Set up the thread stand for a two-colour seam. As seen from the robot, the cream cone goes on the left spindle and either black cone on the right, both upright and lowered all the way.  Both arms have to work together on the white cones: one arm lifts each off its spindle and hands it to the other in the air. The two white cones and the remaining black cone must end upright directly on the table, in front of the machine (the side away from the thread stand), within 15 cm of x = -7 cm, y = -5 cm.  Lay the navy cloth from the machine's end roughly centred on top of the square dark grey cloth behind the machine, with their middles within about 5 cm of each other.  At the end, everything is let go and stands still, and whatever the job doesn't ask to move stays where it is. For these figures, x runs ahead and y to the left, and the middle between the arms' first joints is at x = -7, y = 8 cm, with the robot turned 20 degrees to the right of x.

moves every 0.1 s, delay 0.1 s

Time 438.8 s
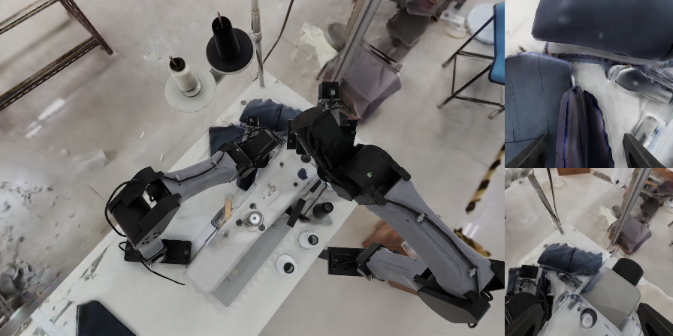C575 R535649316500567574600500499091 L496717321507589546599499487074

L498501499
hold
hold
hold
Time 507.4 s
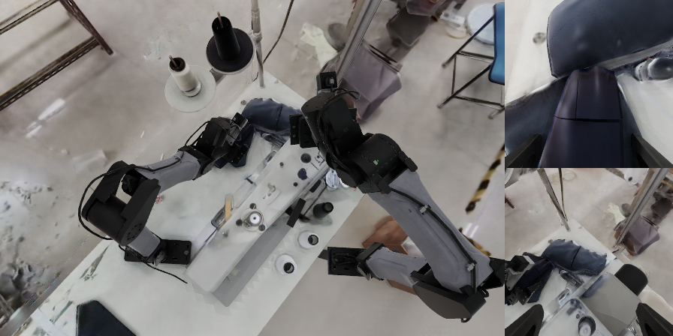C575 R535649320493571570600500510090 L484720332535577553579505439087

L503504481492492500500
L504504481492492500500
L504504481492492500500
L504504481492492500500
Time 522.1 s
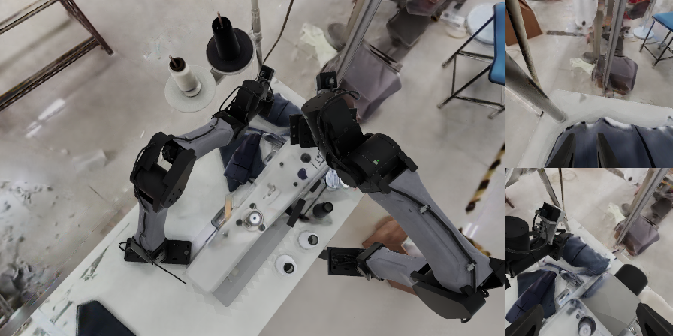C575 R535649320493571570600500510090 L511703369544551574586500449022

L501531495494501504500
L501531495495501504500
L500528495495501504500
L499519496497501503500
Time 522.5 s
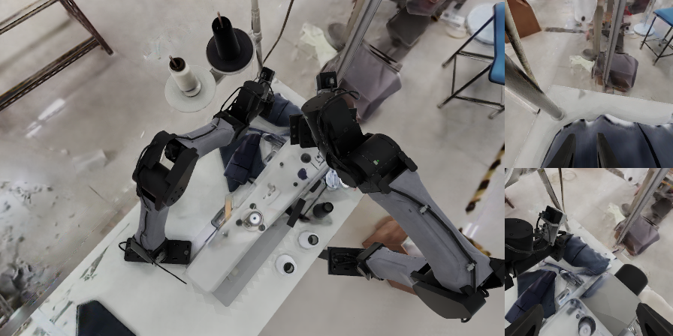C575 R535649320493571570600500510090 L511709368543555572586500449022

L499508498
L500504498
L500504498
L499504499
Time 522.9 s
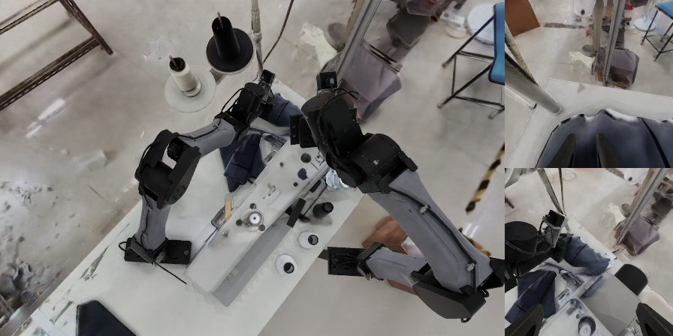C575 R535649320493571570600500510090 L511710368543555572586500449022

L499504499
L500504498
L499503499
L499503499
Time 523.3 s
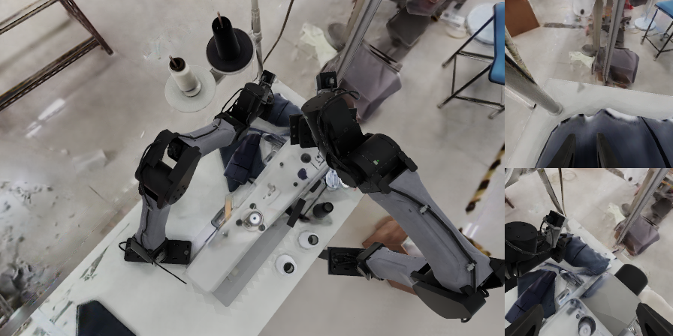C575 R535649320493571570600500510090 L511710368543556571586500448022

L500503499
L499502499
L499502499
L499502499
L499502499
L499502499
L499502499
L499502499
L499502499
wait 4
L500503499
L500505499
L500506499
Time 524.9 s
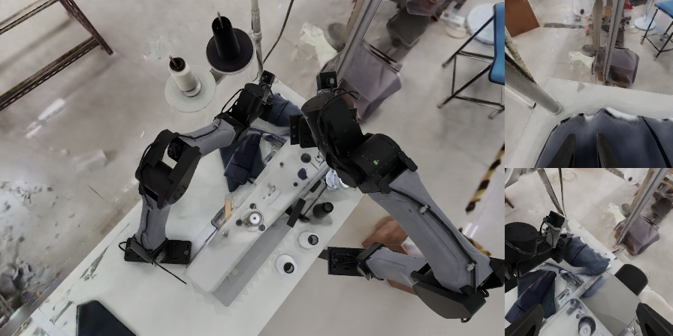C575 R535649320493571570600500510090 L511710368543555571586500448022

L500507499
L498507498499498501500
L497507496499496501500
L495507493498494501500
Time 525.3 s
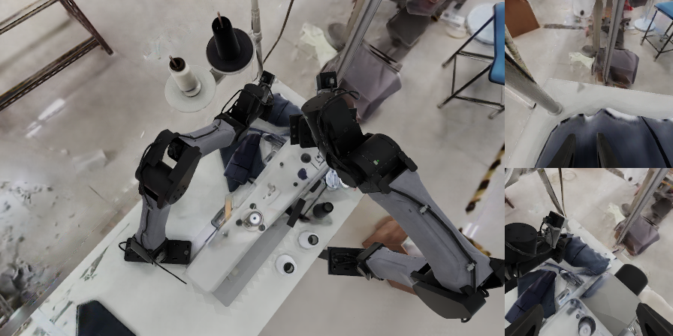C575 R535649320493571570600500510090 L511710368543555572586500448022

L494507490498492501500
L492507488497490501500
L490507486496489502500
L489507485495489502500
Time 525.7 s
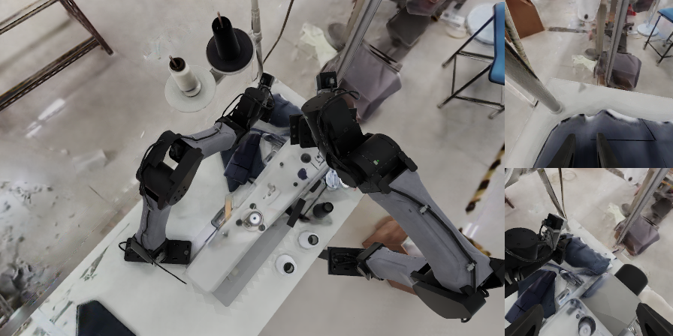C575 R535649320493571570600500510090 L511710367541552575588500452022

L489507484495489503500
L489507484495489503500
L489507483495489503500
L488507483495489502500
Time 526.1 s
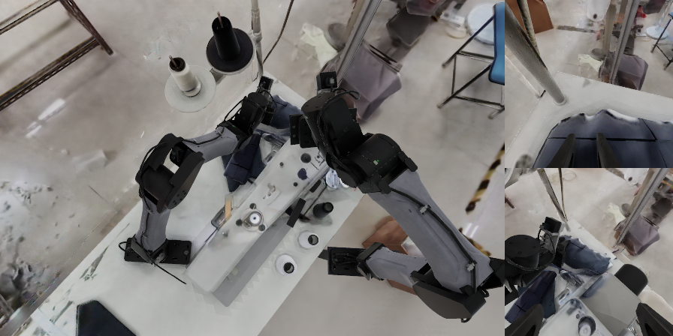C575 R535649320493571570600500510090 L509710365535552578591500460022

L488506483495489502500
L488506483495489503500
L488506484495488503500
L489506486495491503500
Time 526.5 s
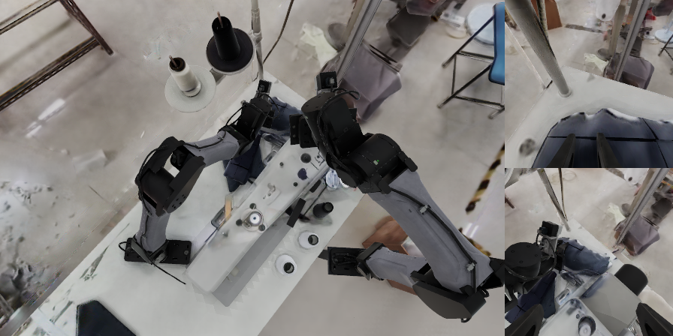C575 R535649320493571570600500510090 L508710362529552581594499467022

L489506485495491503500
L489505484495491503500
L489505485495492503500
L489505485495492503500
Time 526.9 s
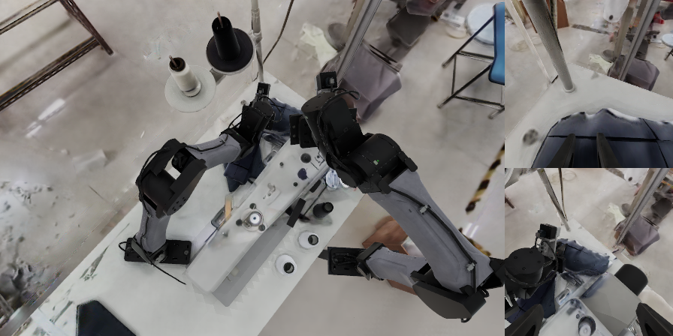C575 R535649320493571570600500510090 L507710361524551582596499473022

L489505485495492503500
L489505486495493504500
L490505487495494504500
L491505489495496504500
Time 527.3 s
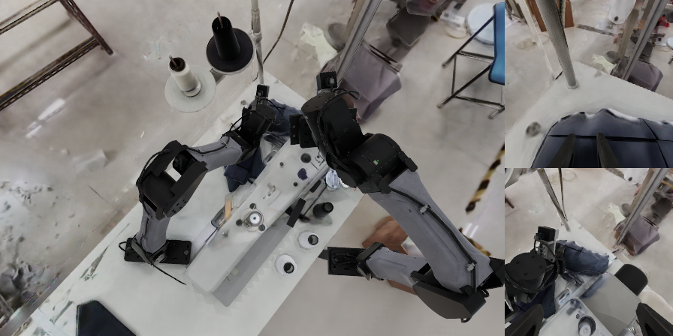C575 R535649320493571570600500510090 L507710359521551584597498477022

L491505489495497504500
L491505489494497504500
L491505490494497504500
L492505491495497504500
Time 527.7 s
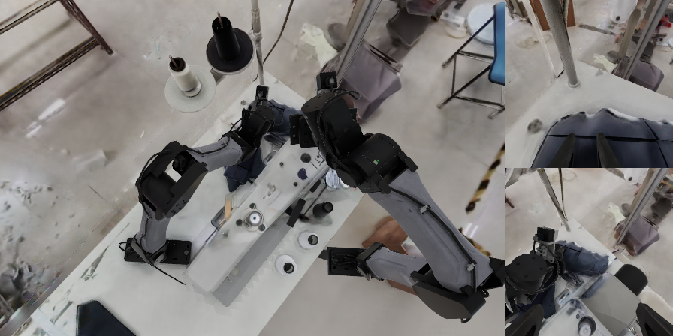C575 R535649320493571570600500510090 L506710358519552583598498479022

L493505494496498504500
L495504496497499503500
L496504498498499502500
L497504499
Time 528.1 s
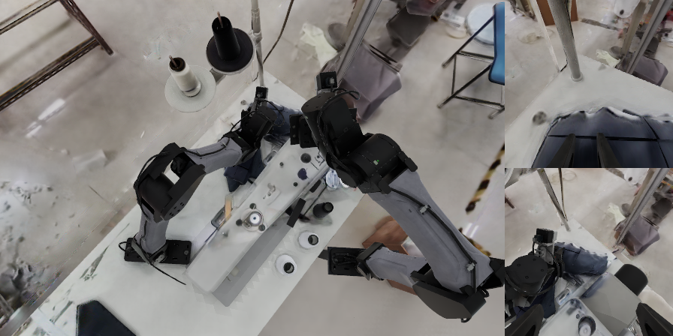C575 R535649320493571570600500510090 L505710357517555582598499480022

L498503499
L498503500
L498503500
L499502500
L499501500
L499499500
L499497500
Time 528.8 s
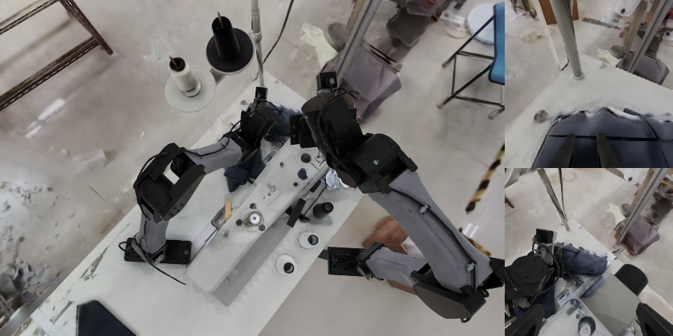C575 R535649320493571570600500510090 L505711356516555582598499481022

L499495500
L500492501
L500490501
L501481502
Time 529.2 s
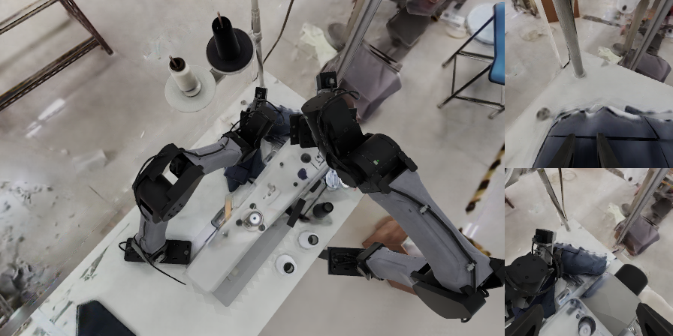C575 R535649320493571570600500510090 L504711356515556581598501481022

L503473503
L504463504503501498500
L506452506504501496500
L502451499506503495509
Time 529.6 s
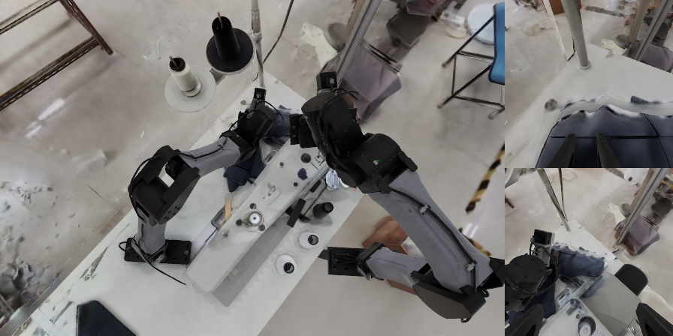C575 R535649320493571570600500510090 L501711353512562578598505481022

L499450493508506492509
L493453486510507491516
L491457482510509490511
L501459493511508489506
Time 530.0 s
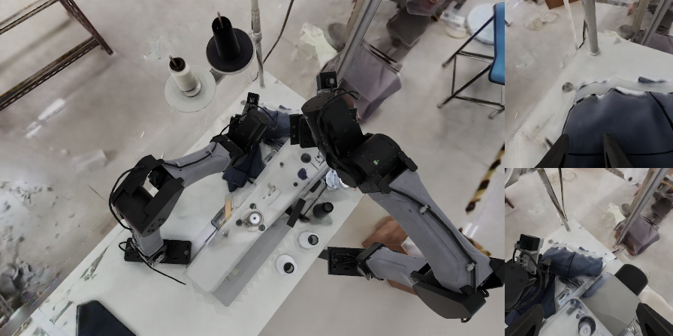C575 R535649320493571570600500510090 L493708343511566574597509478041

L502457496512507487510
L501456495513507486510
L503455499513506486505
L503451500515505485509
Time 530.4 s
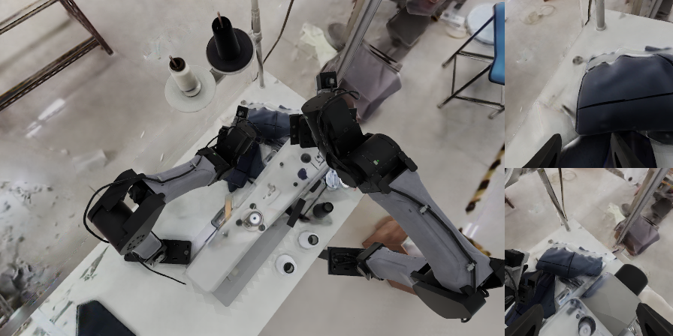C575 R535649320493571570600500510090 L485709333513569571596510473050

L501451500515504485509
L501456501514504486505
L499455500514503486509
L496456498513503486508
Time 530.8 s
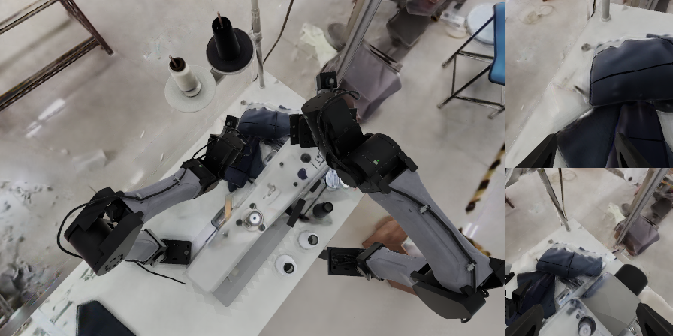C575 R535649320493571570600500510090 L480706327514568571596509472061

L497459499513503487500
L495460498512502487508
L492463494511502489508
L493467495510502490500
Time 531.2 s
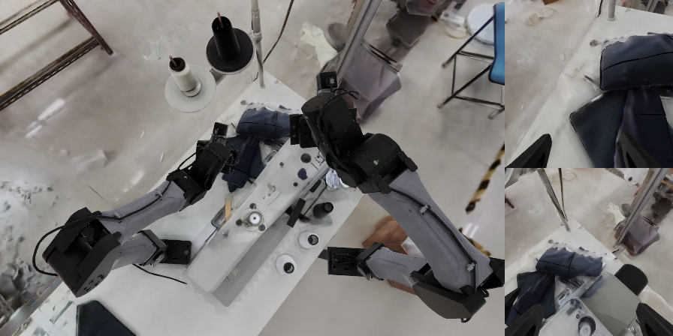C575 R535649320493571570600500510090 L473703321516567573596507473072

L490467493510501490507
L488468492509501490506
L493470496509501491500
L495470497509501491505
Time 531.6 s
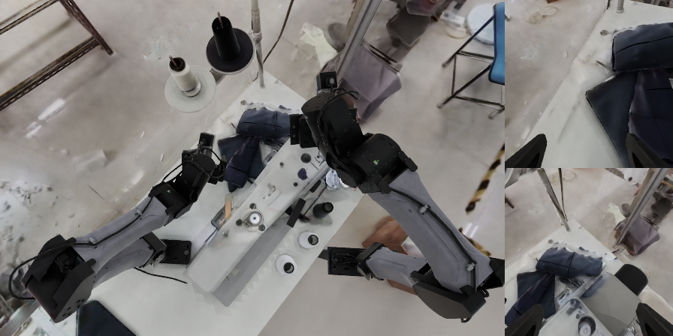C575 R535649320493571570600500510090 L465702313516566573596506474080

L495472497509501491505
L498473500509501491500
L498472501509500491500
L500472503509501491500
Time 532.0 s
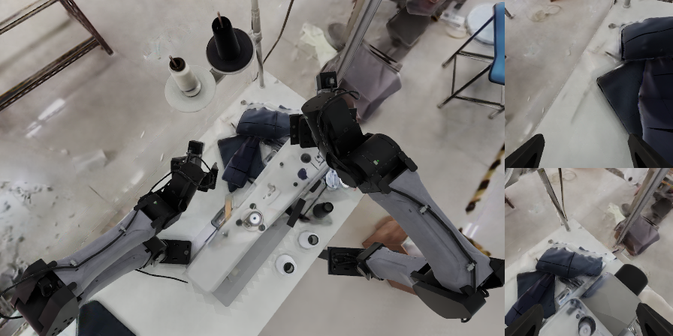C575 R535649320493571570600500510090 L459701308515566573597506475084

L499473502508500491500
L501473504509500491506
L504473505509501491506
L504475506509501492500
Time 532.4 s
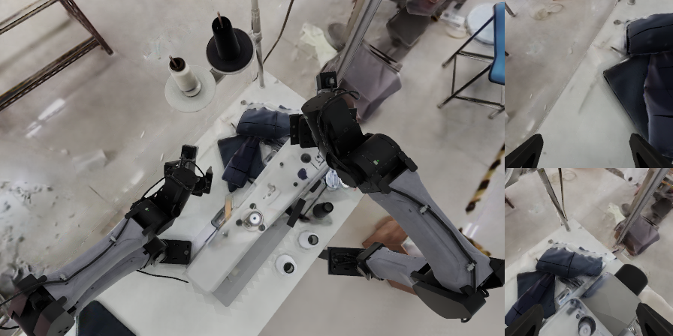C575 R535649320493571570600500510090 L455700304514567573597506476089

L505474508509501491500
L506473509509501491500
L506473509509501491500
L507473508510501491500
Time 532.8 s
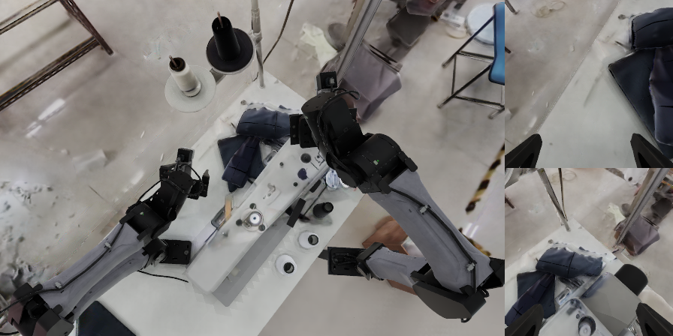C575 R535649320493571570600500510090 L452701302512568573597506477090

L508473509510501491500
L510474511510501491500
L512473514510501491500
L513473515510501490500
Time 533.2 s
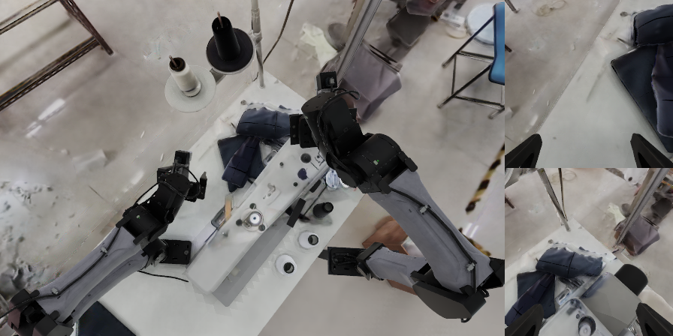C575 R535649320493571570600500510090 L451701301512568572597507478090

L513472515511501490500
L514472515511502490500
L514472515511502490500
L513474515510501491500
